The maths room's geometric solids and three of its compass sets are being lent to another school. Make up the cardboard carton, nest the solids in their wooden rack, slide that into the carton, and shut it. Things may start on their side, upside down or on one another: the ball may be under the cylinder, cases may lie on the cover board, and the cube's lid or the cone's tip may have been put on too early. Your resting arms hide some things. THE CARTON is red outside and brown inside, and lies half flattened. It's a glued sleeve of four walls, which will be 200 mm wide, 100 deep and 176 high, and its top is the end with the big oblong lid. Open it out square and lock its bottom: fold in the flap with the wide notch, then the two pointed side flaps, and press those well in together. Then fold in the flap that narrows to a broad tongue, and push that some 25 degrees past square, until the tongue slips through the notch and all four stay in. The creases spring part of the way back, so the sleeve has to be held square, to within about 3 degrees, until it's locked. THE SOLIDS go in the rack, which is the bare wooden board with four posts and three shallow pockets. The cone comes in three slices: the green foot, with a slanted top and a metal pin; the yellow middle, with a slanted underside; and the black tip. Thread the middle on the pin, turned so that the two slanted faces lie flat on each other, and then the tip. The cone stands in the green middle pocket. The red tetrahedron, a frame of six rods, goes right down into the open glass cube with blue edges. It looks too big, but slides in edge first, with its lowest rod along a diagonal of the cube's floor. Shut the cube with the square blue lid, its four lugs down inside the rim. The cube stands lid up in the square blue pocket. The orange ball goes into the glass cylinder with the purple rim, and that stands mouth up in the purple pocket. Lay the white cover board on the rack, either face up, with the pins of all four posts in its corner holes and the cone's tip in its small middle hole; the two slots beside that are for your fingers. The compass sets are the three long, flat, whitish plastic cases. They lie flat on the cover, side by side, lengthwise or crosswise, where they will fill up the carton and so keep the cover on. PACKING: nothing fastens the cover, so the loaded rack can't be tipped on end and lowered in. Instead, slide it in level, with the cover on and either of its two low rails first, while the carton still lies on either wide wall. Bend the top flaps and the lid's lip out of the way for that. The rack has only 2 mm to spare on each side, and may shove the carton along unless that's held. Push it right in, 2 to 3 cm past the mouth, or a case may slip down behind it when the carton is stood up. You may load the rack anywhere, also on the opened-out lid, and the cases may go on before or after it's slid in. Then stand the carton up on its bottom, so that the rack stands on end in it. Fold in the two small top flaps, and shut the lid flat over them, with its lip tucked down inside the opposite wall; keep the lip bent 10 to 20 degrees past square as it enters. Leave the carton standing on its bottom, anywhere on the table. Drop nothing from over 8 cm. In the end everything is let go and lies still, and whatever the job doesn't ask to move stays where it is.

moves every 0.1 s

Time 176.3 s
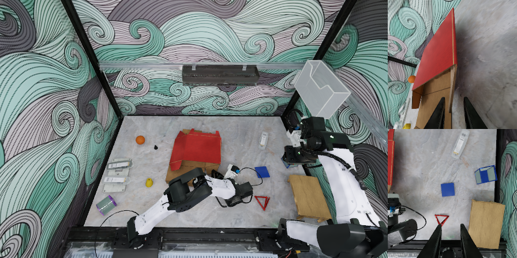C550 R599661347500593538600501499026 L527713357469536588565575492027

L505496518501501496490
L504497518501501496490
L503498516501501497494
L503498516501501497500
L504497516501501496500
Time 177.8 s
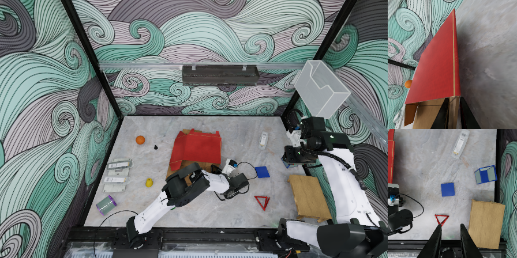C550 R599661347500593538600501499026 L526715365470535589566575493017

L502497500
L501497500
L501497500
L501496500
L501496500
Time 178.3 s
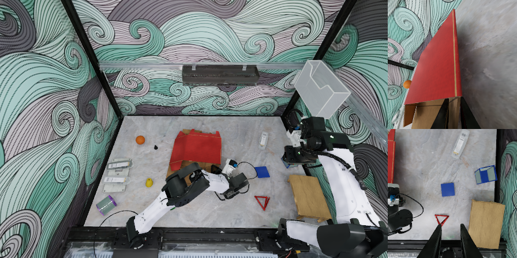C550 R599661347500593538600501499026 L527715365471536589567574492017

L501497500
L500498500
hold
hold
L500500500500500500484
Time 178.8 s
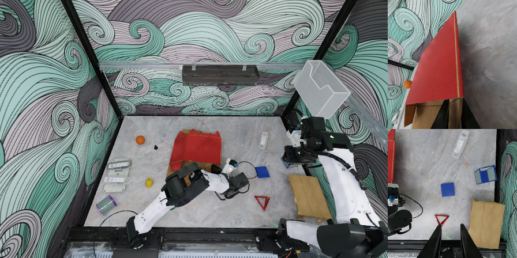C550 R599661347500593538600501499026 L527715365471536589567574492017

L500500500500500500484
hold
L503505499
L502505499
L502505499
L502505499
L502504499
L502504499
L502504499
L501503499
L501503500
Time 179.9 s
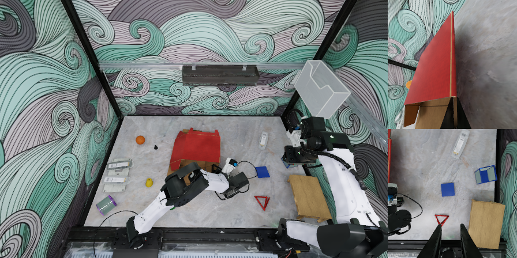C550 R599661347500593538600501499026 L526713366470535589566575493003

L497501493499505496499
L492499487498509493499
L489497482497514491499
L491496481496516492499
L494495482497518493499
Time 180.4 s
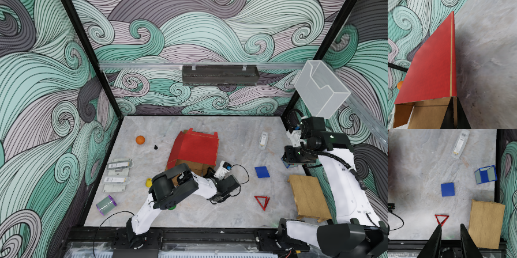C550 R599661347500593538600501499026 L520712360484539591574566484002

L496495483497518493499
L496494483497519494499
L496494484497519494499
L495494485498519494499
L495494486498520494499
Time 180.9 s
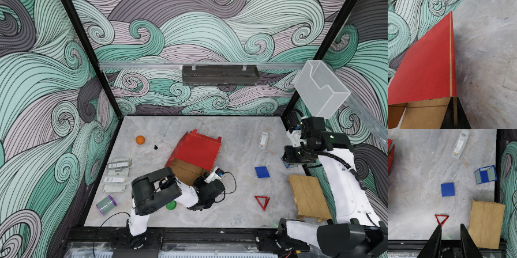C550 R599661347500593538600501499026 L516711352509544589575556465003

L494495488498520495499
L493495489497519495499
L492495490497519496499
L491496490497519496499
L491496491497519497499
